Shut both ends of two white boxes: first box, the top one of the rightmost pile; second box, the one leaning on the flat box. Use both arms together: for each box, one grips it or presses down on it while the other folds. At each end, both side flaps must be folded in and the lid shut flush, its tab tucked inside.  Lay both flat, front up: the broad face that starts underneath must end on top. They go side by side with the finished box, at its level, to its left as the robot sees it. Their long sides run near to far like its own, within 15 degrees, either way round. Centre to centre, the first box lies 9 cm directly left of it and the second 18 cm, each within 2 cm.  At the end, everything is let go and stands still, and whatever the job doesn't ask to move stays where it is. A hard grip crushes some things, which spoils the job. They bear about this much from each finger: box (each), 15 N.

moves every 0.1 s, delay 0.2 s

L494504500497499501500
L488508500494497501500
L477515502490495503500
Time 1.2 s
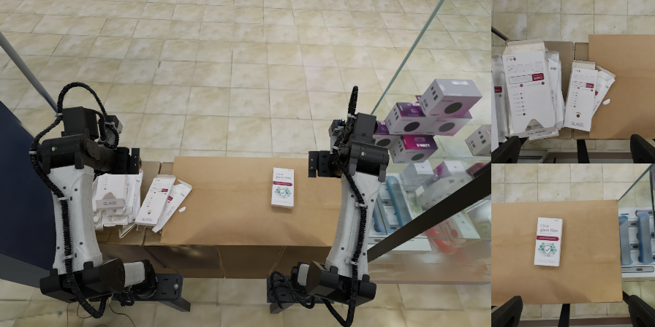C558 R561661349503587548600499496094 L417662352501589546600499500094

L468519502487493504500
L459523503484492505500
L455525504483491506500
L457531505485492506500
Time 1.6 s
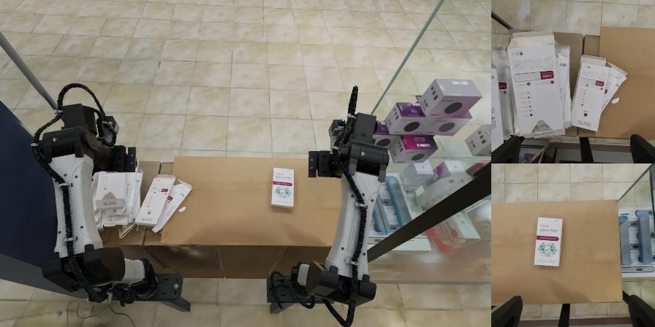C558 R561661349503587548600499496094 L411668354497593537600501506094

L462537505486493505500
L476531503492496503500
L487526504496498501500
L494517501498500501500
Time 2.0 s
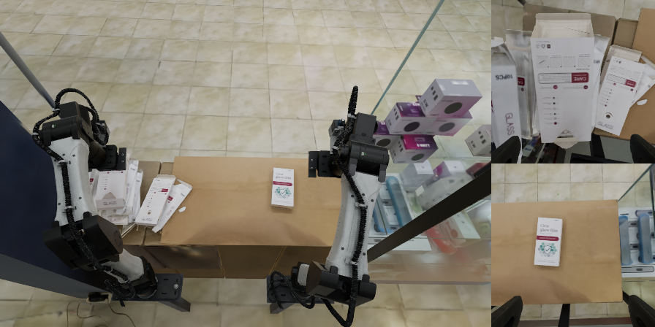C558 R561661349503587548600499496094 L399679357491597521599506514094

L496511500499500501500
L496506500
L497503499
L497500499
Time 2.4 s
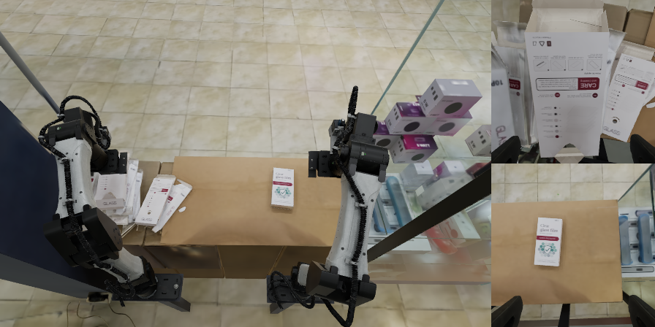C558 R561661349503587548600499496094 L397685358491598517599507514094

L497500499
L497500498
L497500498
L498500498
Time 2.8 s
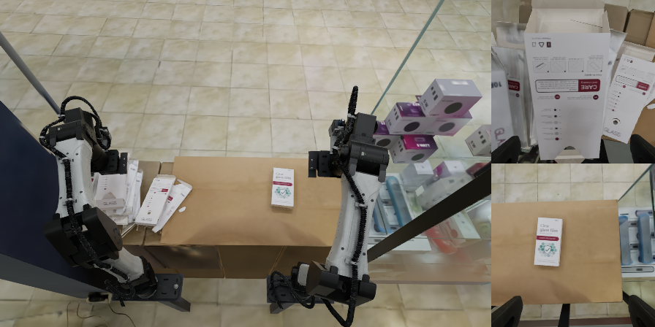C558 R561661349503587548600499496094 L397686358491598518599507514094

L498500498
hold
hold
hold
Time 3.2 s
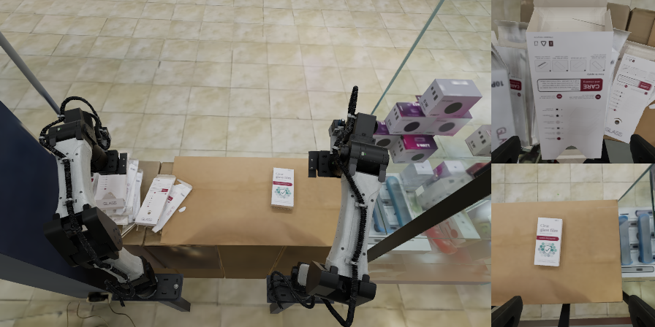C558 R561661349503587548600499496094 L397686358490598517599508514094

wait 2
L495509505502500503500
L490518511505499506500
L491524510504500505500
L493520510505500504500
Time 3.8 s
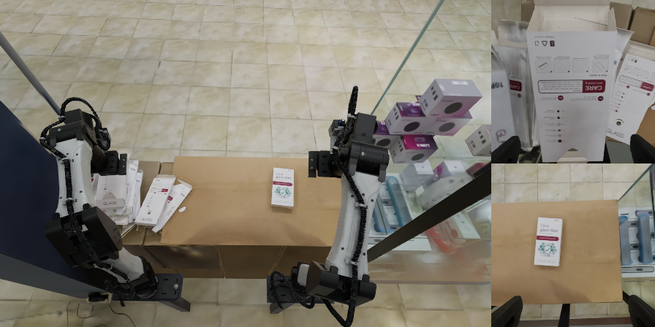C558 R561661349503587548600499496094 L396689358489598516599508514094

L495513510505500503500
L496510508505500502500
L496507507504500501500
L497506505503500501500
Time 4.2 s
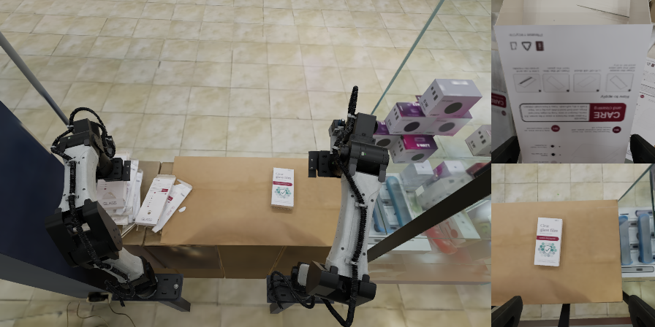C558 R561661349503587548600499496094 L395698359488598516598510514094

L498502504
L500501502
hold
L501498501501500500500
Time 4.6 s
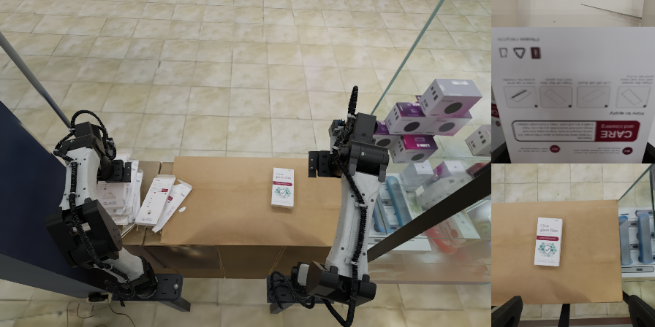C558 R561661349503587548600499496094 L394701359487598517598511514094

L501497501501500500491
L501497501501500500491
L501496501501500500488
L501496501501500500492
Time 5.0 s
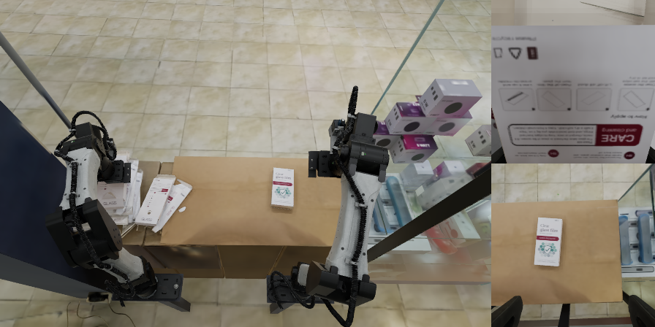C558 R561661349503587548600499496094 L394702359487598517598511514086

R500499501 L501496500
R500499502501500500500 L501495500
R497499508504502503500 L502492497499500499500
R494499513506504506500 L503488495
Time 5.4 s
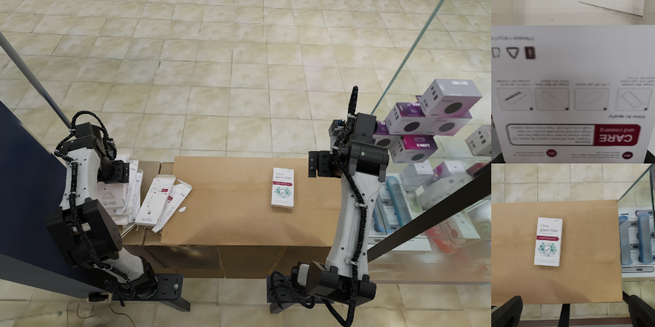C558 R561661349503587548600499496094 L394702359487598517598511514081

R489500521510507511493 L505478496499500498507
R483499526513510516493 L507470497499501497500
R477499529515513523493 L529465514507496488500
R472496531517516527500 L552467529514490479500
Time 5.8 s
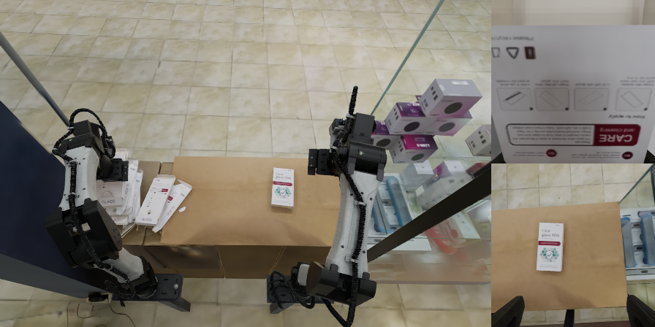C558 R560664354500586551599505491087 L394696360486597519598511515081

R469494529518517531494 L568478546520485472500
R467493528517517533500 L575484557524482468500
R467492526515517534494 L574487561525479466500
R466490525514516535500 L572489565527478464500
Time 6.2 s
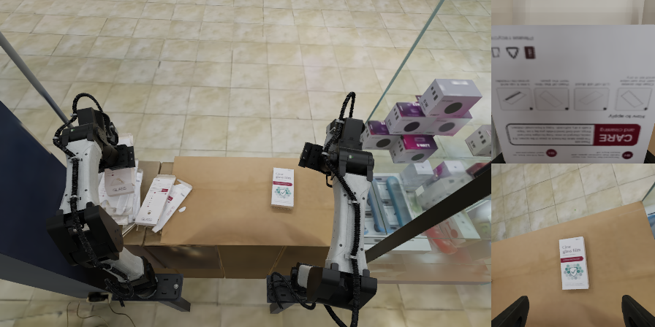C558 R553668360490580559594527478081 L405689368497595530597496523081

R464490522512514537495 L576491559524480461500
R463490519511513538500 L579488556524482458500
R462489515510512538495 L581482548522485456500
R460488513508511538500 L583478541521487454500
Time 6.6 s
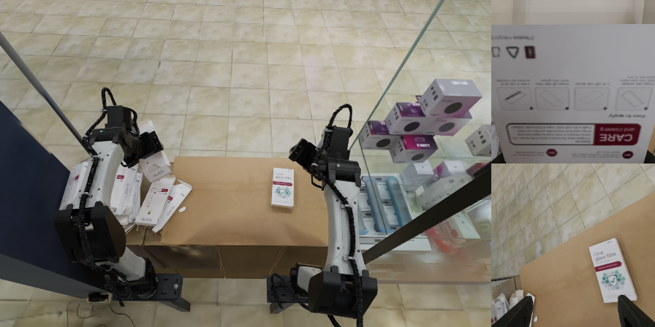C558 R544673366478571567576556467075 L427691382517586548585462537081

R459487509507510539494 L584474531518491452500
R459486507506508539500 L585471522515494450500
R458487502503507540495 L584470509511498450500
R456487500502506540500 L582469499508500450500
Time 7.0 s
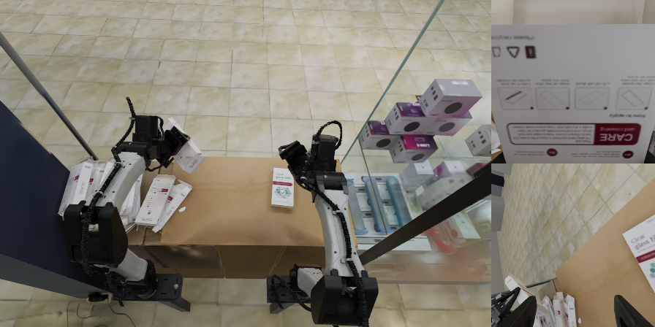C558 R533677369464560572549578460068 L451693390539569561558430542081

R456487496500506536495 L573471489504502454500
R458488494498505533500 L563472484502504459500
R464487493498504525494 L546478484499503467500
R470490493497503519500 L535484484497503474500
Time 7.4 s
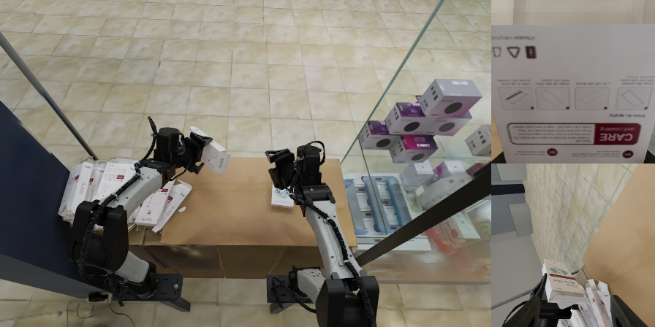C558 R520682367451549572518587454062 L474695386561549562523414545081

R482488497500503512500 L523483489499503482500
R493487500502504508500 L516482494501503488500
R501486503504504505500 L512481497504504492500
R502488503505503503500 L511482497505504494500
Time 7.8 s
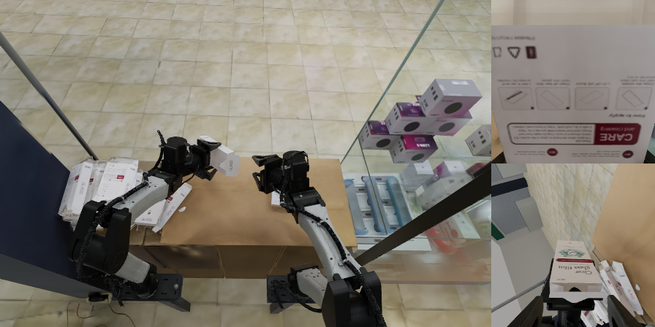C558 R510683365443545569504585448057 L481695382569541560505415552081

R501488502505503502500 L511484497505504494500
R501489502505502502500 L511484497505505495500
R501489501504502502500 L509487497504504496500
R500493501503501501500 L506492497503503498500
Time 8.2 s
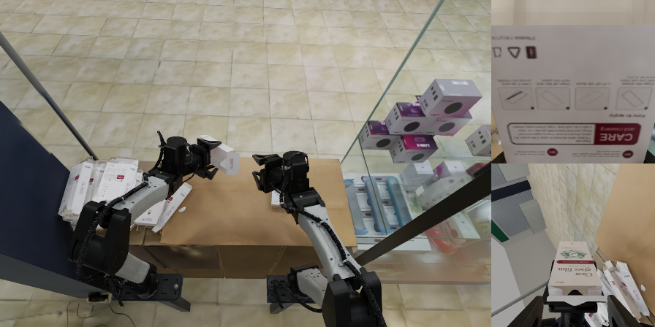C558 R510682365444543570501586448057 L482693382570538560502414552081

R500497500 L503496498
hold
L500502500
L499503500
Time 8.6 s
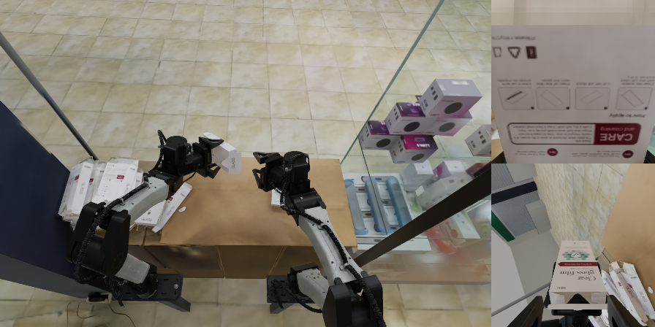C558 R510680366444540573499587451057 L484690381573534559501413548081

L499503500
L499503500
L500502500
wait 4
R489499503502500501500
R478497507504500502500
R477500508503500502500 L499502501
R483505510500501501500 L499502501
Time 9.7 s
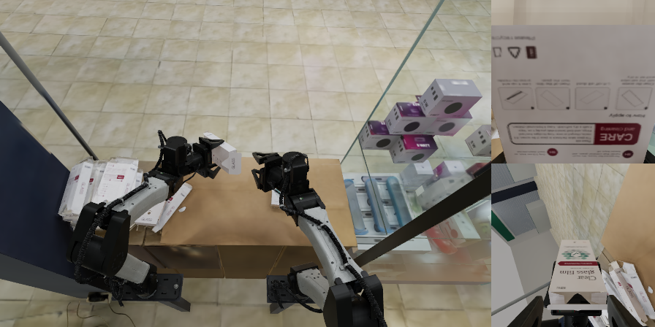C558 R507679365443538572500588453057 L485690381573534559501413549081

R488508512
R487508512 L499501501
R487506511
R487504509
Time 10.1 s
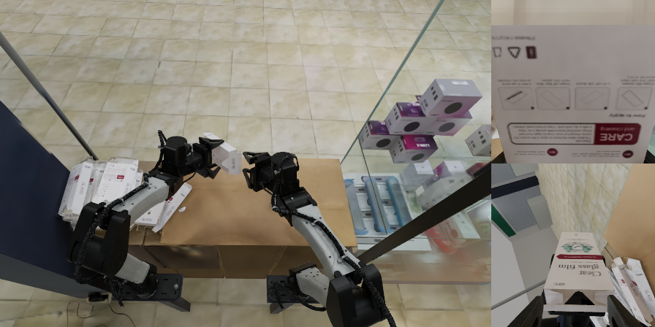C558 R502680366442538572499588453057 L485690381573534559501413549081

R487502506
R489502505499498500500
R493501505
R493500504499498501500
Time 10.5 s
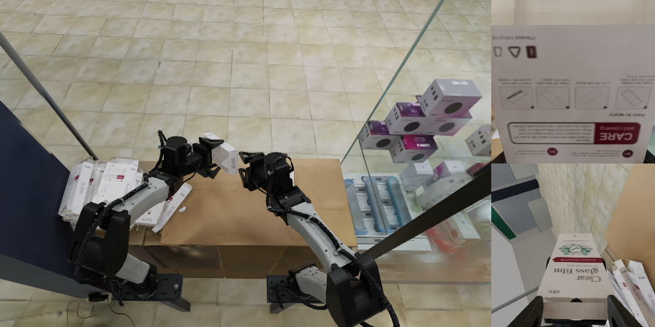C558 R499681368443538573499588453057 L485690381573534559501413549081

R499501504498497501500
R505504505497497501500
R512500494497495501500
R517496483496494501500
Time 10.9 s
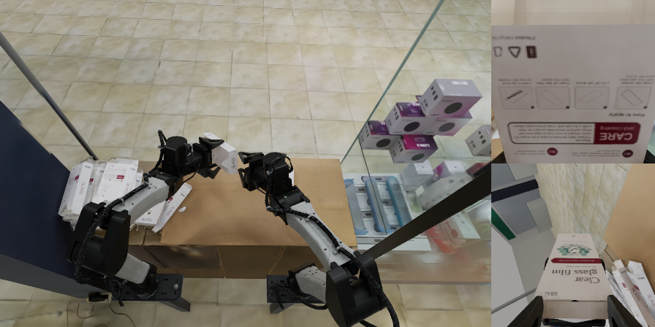C558 R499682368443538573499588453057 L485690381573534559501413549081

R511490473498486504500
R503487467501479508500
R491492470500476509500
R482496473500475508500
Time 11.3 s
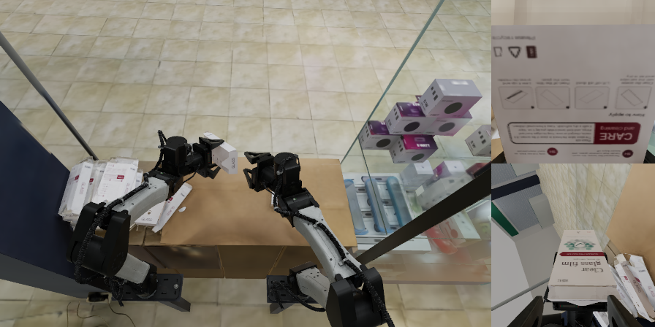C558 R504677364439535571496588454057 L485690381573534559501413549081

R476497480500478507500
R477499488500482507500
R483502494500487504500
R489504497499491503500
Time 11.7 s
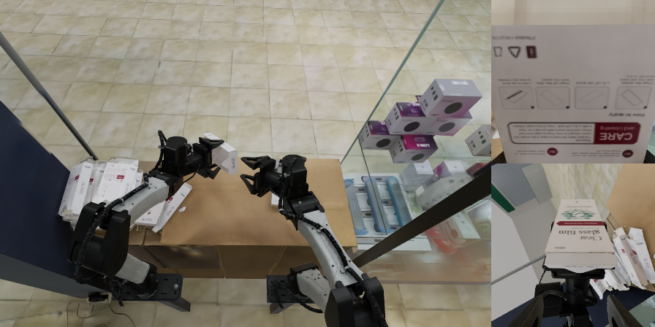C558 R500675358424529558497588453057 L485691381573534559501413549081

R492503497499494502500
R494503498499495501500
R495504498498496501500
R496505498498496501500
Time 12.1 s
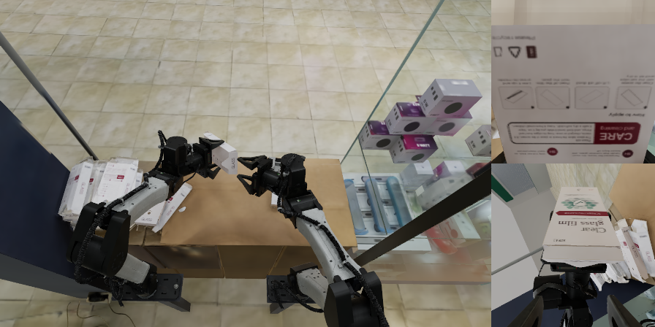C558 R498675357420526554498589454057 L485691381573534559502413549081

R496504499498497501500
R498503499
hold
hold
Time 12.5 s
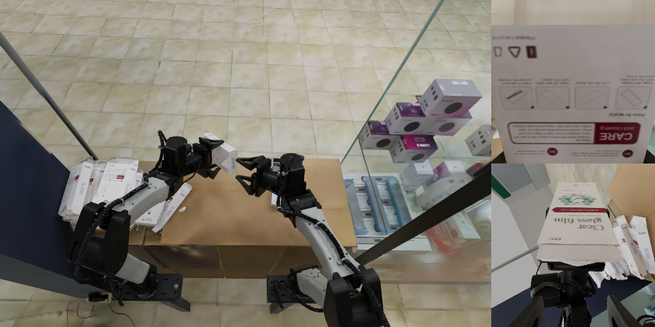C558 R497676357418526552499588453057 L485691381573534559502413549081

hold
hold
hold
hold
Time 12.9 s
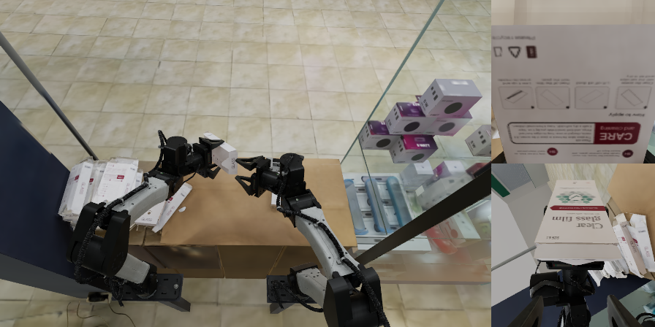C558 R496676357418526551499588452057 L485690381573534559501413549081

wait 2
R498500507501500500500
R495499514502500501500
R494503517500500500500
R494501516
R494497514499499499500
R493494514497498498500
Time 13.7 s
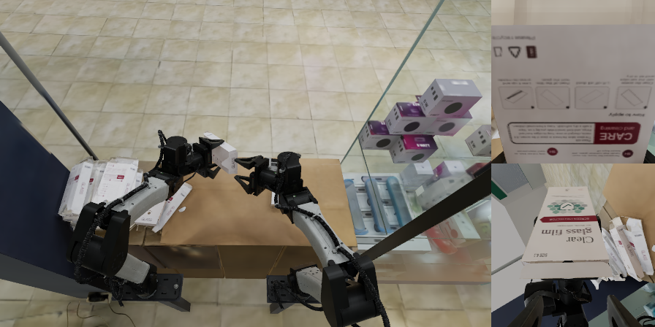C558 R495681360418529549500586448057 L485690381573534559501413549081

R493490516499498498500
R494491516
R495494511
R495495509
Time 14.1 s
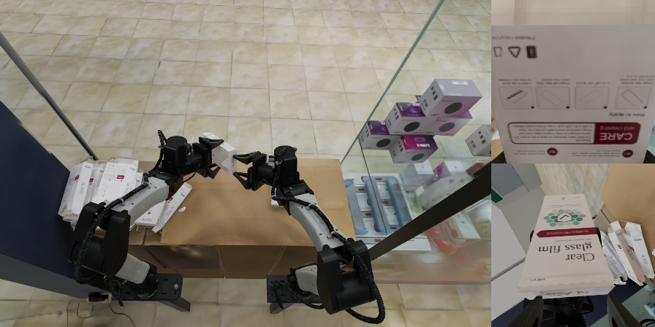C558 R494682365418531548500584446057 L484690381573534559501413549081

R496495506 L503500498
R497496504501499498500 L503499497
R503492495 L504498496
R509488487502498499500 L504499497
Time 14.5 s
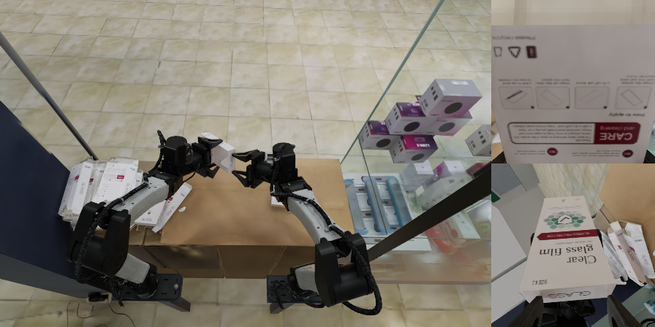C558 R493682366417532547501583445057 L483691382571535561501413549081

R521483481505500501500 L503499497514509512500
R530478476509501503500 L502500499527514525500
R528484481507504500500 L499501501539518536500
R519490487503505497500 L498501503545519541500
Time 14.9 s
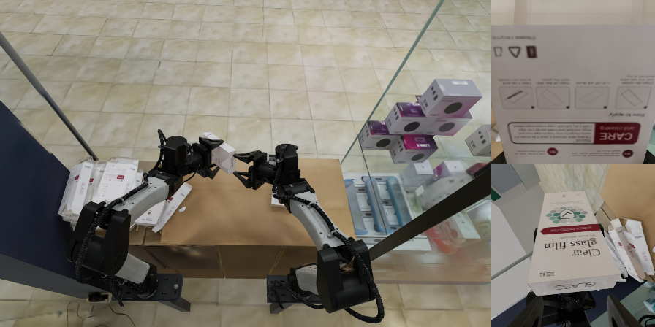C558 R498679362418529549498585448057 L484691381573535559511409540081

R510493491501505495500 L498502503547520544500
R509496492499506494500 L497503504548521546500
R509493494501507494500 L496503505549521547500
R510490496502508494500 L496504505550520548500
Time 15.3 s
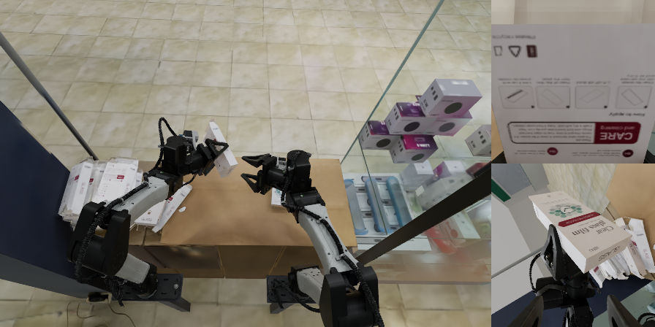C558 R501676359419527552497586450057 L484690382573535558544410498081

R509488497502508494500 L495506505549520548500
R508486498503508494500 L495507505549519549500
R508483500504507494500 L494507506549519549500
R508480502505507494500 L493507507549518549500
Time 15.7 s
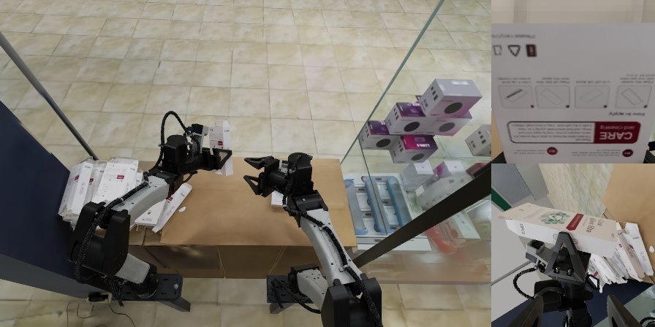C558 R503676357423531556497585448057 L485689382573535558567449447081

R508479506506507495500 L493507508549518549500
R507480508506507495500 L492507509549517549500
R506484511506506495500 L493507509549517549500
R504485514506505496500 L493506509549517549500
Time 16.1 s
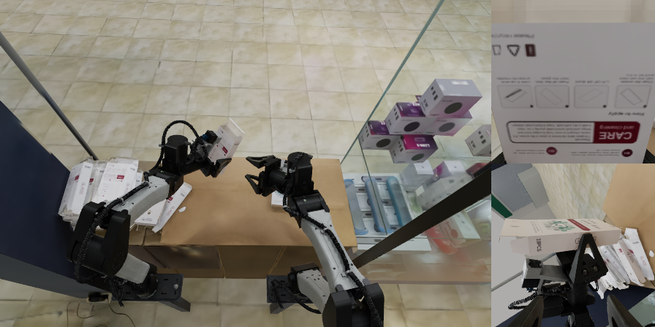C558 R504675358427533560497586448057 L485689382572536559559512420081

R503490514505504496500 L493506508545516545500
R502493515504503496500 L493505508541514541500
R502491513505502497500 L493505508533510533500
R502488512506502497500 L493505507526507527500
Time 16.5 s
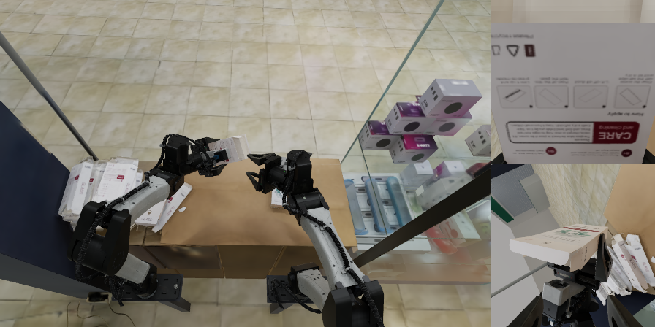C558 R505675361429535562497585448057 L485690382571536560525567430081

R503485510507502498500 L494505507517503518500
R503483509508502498500 L494505507510499511500
R503482509508502498500 L494505507505497506500
R503483508507502498500 L494504506503495503500
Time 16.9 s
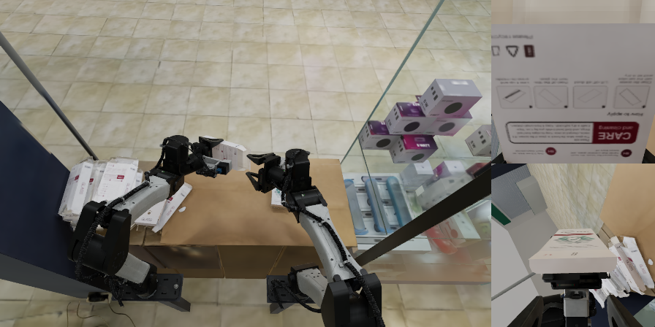C558 R505677362430537561497584446057 L485690382570537561500586448081

R503483508507502498500 L494504506501495502500
R503483508507502498500 L494504506501495502500
R502486506506501498500 L495504505500495501500
R502492504504501498500 L496503503500497501500
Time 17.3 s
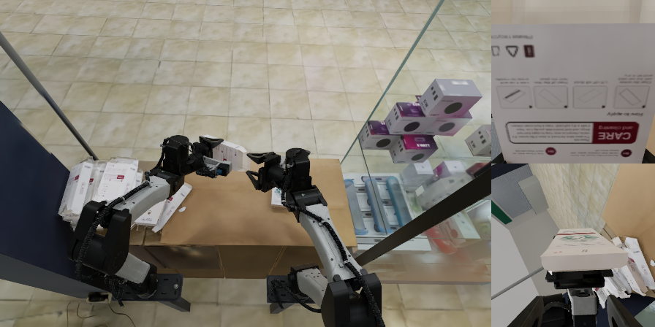C558 R505675362430535562497586448057 L485690383569537562497587451081

R501498502 L498502501
L499502500
L500502499
L500502499
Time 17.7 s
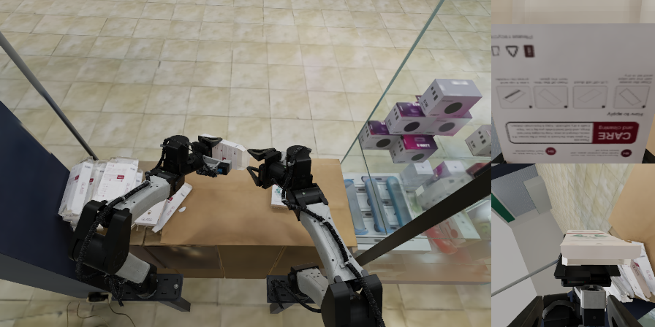C558 R506673364431534564499588452057 L484691384567537565498588452081

L500502499
L500502499
L500502499
L500502499
L500502499
L500502499
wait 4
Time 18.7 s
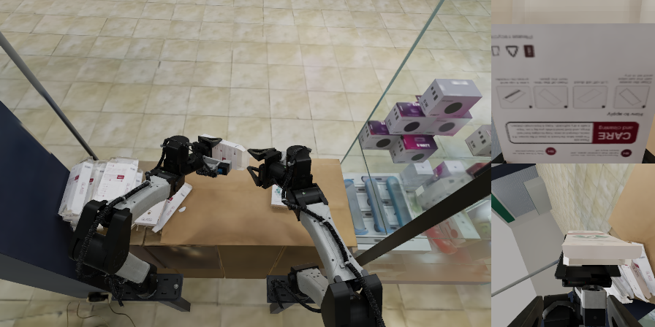C558 R506673364431534564499588453057 L484691384567537565498587452081

hold
R494500509501498503500
R489499519503496505500
R483503522503497504500
R479502518502498503500
R482498511502498504500
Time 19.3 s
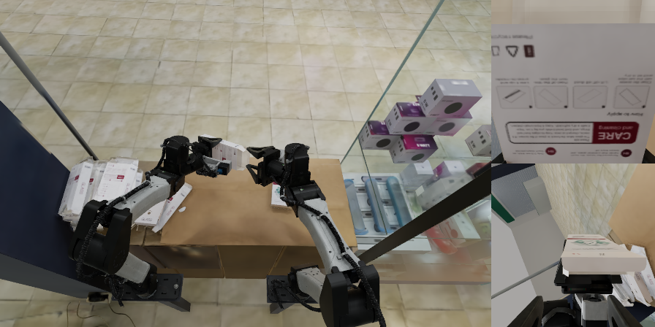C558 R505675368431534564499588452057 L484691384567537565498587452081

R487498508502498504500
R497503507502499503500
R501508505
R503512503500500502500
